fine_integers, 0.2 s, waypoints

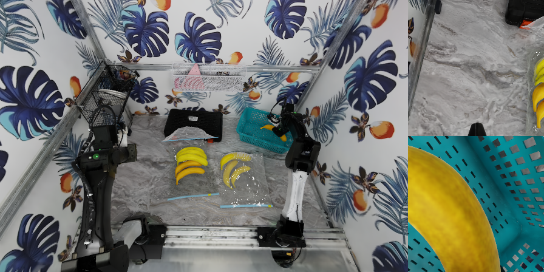R 571 -432 67, 37 -19 -91, 47 -80 36, 31. L 260 351 288, 63 9 -77, 13 -99 0, 0. Camera -122 48 878, 63 -1 -78, 1 -100 2
57071,-43153,6653,26964,7916,4381,3145,25971,35100,28784,-29093,-1955,-10397,0

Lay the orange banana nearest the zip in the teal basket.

57687,-44084,2464,27071,6643,4160,2522,25980,35088,28804,-29068,-1871,-10372,0
